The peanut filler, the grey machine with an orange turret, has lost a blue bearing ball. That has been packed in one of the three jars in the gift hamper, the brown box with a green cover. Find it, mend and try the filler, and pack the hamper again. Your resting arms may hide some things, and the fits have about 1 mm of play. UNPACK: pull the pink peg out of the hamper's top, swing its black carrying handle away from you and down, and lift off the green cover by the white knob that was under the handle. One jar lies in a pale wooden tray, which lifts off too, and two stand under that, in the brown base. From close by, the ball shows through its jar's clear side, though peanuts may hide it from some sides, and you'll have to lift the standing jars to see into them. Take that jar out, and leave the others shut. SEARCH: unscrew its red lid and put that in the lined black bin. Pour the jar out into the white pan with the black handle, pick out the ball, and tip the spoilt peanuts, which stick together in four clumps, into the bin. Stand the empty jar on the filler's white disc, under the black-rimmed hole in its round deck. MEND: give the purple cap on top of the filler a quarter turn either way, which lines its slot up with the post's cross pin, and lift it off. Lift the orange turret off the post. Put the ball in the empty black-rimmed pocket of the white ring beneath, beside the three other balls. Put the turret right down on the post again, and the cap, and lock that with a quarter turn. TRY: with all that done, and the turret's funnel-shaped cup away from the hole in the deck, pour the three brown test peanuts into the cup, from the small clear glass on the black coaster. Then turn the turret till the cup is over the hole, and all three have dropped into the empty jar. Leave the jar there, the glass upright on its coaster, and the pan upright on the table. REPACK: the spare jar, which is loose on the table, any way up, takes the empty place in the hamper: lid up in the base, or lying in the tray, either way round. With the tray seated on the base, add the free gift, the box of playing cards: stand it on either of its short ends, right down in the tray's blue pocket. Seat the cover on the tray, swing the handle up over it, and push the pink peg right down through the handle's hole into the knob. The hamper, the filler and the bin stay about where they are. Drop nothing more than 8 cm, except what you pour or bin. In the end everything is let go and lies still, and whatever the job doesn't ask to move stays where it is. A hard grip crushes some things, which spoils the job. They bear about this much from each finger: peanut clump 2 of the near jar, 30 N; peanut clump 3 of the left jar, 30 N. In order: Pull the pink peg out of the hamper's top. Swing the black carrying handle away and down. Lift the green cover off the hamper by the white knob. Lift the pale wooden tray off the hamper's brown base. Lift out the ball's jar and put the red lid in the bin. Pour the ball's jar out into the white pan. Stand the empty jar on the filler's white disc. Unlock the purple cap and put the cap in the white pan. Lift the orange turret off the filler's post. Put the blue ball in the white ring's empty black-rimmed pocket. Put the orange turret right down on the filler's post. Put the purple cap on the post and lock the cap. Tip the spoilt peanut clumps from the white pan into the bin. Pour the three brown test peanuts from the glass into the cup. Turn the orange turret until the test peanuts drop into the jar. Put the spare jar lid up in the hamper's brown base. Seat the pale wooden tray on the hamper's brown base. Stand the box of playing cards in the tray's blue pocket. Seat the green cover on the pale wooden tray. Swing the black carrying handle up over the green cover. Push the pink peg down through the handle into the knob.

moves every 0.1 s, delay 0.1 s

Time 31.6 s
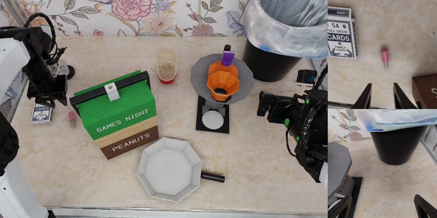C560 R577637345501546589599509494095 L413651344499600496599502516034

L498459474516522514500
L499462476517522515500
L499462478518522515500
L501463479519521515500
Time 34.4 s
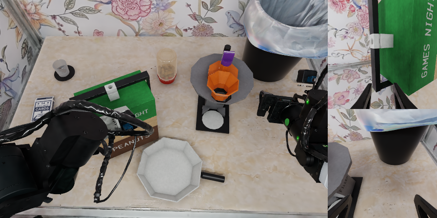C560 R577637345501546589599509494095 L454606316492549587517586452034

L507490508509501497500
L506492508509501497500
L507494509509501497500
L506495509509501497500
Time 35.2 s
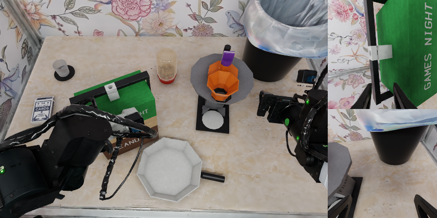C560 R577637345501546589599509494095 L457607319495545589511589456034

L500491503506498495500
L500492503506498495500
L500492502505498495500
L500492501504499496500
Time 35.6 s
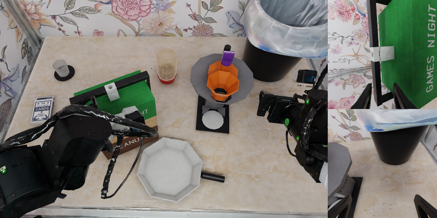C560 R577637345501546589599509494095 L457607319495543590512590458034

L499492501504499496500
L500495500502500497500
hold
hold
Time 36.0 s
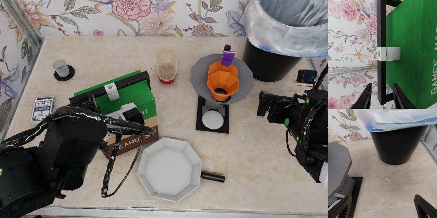C560 R577637345501546589599509494095 L457604319496540592516591461034

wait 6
L500502502
L500503504
L500505510
L501507514
L502508518
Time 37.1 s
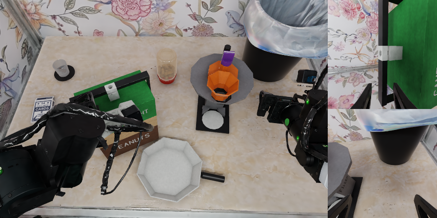C560 R577637345501546589599509494095 L456605321495540591517591461034

L504508518
L505505517501503500500
L506502511501503500500
L506501509501503500500
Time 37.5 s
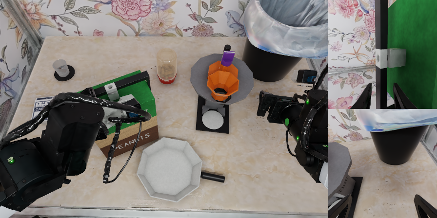C560 R577637345501546589599509494095 L455608326494541591517590460034

L506501509501503500500
L504503510
L503504510
L504504510
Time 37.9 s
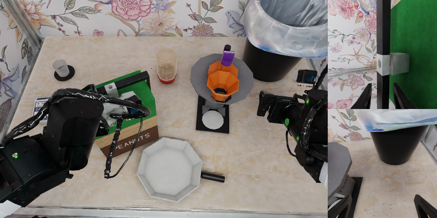C560 R577637345501546589599509494095 L456608328494541591517590461034

L504503509
L504502507
L504501504
L504501503
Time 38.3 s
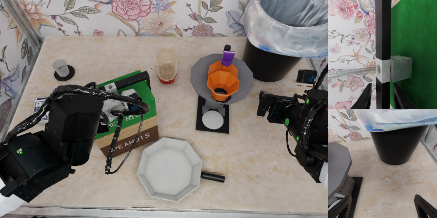C560 R577637345501546589599509494095 L456609330495541591517590461034

L503501502
L503501502501502501495
L503501502501502501495
L502501502500501500494
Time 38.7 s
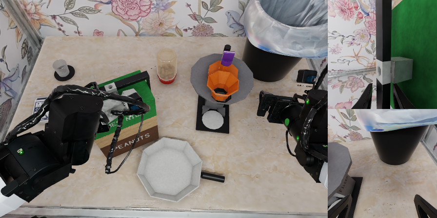C560 R577637345501546589599509494095 L456609331496540591516591461030

L502500501500501500494
L501499501500500500494
L501498500501500500494
L500498500501500500494
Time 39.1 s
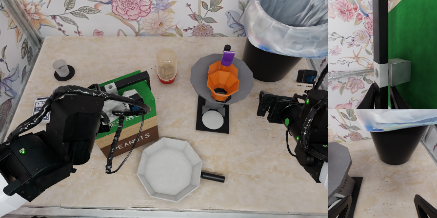C560 R577637345501546589599509494095 L456609331496540591515591461023

L500498500500500500494
L500499499500500500494
L500500499500500500494
L500500499500500500494
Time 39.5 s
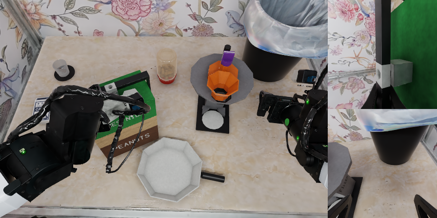C560 R577637345501546589599509494095 L457609331496540592516591461016

L500500499500500500495
L500500499500500500495
L500501499499500500507
hold
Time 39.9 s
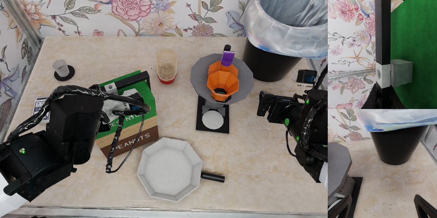C560 R577637345501546589599509494095 L457609331496540592516591461016

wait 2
L498501503498500499500
L496501506496500498500
L492503514491500496500
L489504522487500494500
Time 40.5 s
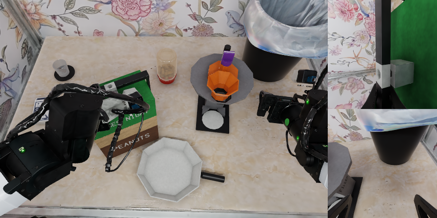C560 R577637345501546589599509494095 L456609332497541591516590460016

L487506527484500493500
L486508528482500491500
L487510527482501490500
L488511526482502490500
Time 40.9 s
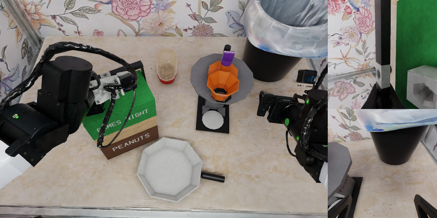C560 R577637345501546589599509494095 L452611342498556583522581446016

L488512525482502490500
L488514525482501490500
L489515524483501491500
L489516523485501491500
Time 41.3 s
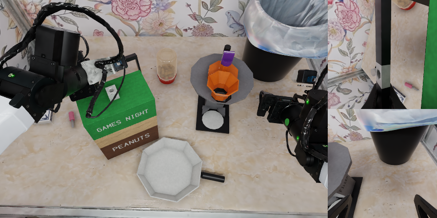C560 R577637345501546589599509494095 L447616351503571570529567431016

L489517523488502492500
L489518524490502493500
L489520524491502495500
L489522524492501496500
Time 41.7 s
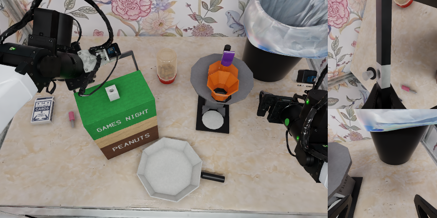C560 R577637345501546589599509494095 L443623360509580559534553422015

L489523523493501496500
L489525522493501496500
L490526521493502495500
L490528520493502495507
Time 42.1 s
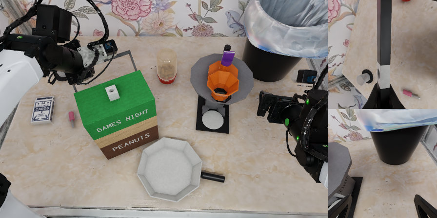C560 R577637345501546589599509494095 L440630366511584553536546419014

L491529519493502496500
L492530517493502496500
L492532516493501496500
L493533514492501495507
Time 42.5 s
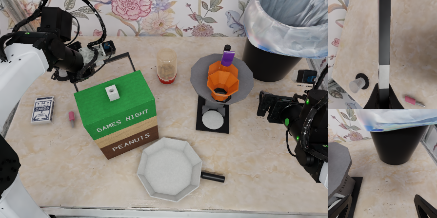C560 R577637345501546589599509494095 L438639371514587546537539416012

L494534513492502495500
L495535512492502495500
L496534509493502495500
L497530507494501495507
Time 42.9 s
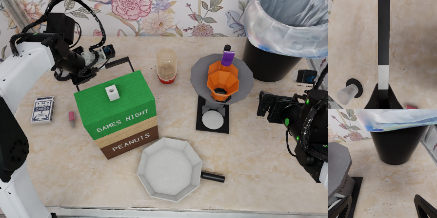C560 R577637345501546589599509494095 L436651375517591538539529413010

L498522505496501496500
L499520504496502497500
L499520503496502497500
L498521503496501498500
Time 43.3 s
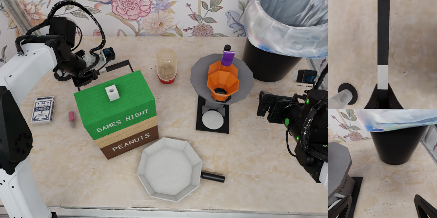C560 R577637345501546589599509494095 L436655376520592535540525412011

L499521503497501498500
L499520503497502498500
L499521502497502498500
L499521502497502498500
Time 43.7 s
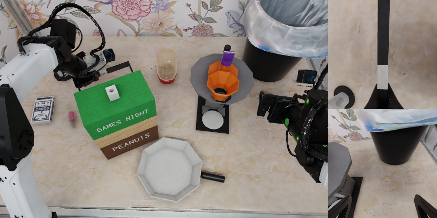C560 R577637345501546589599509494095 L436657377521592533540523411011

L499520502497502499500
L499520502497502499500
L499518501497502499500
L499516501
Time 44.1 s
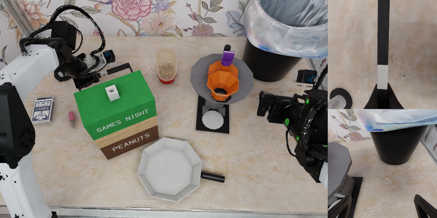C560 R577637345501546589599509494095 L435660377522592532541521411011

L499514501
L499514501
L499514501
L499513501
L499511501
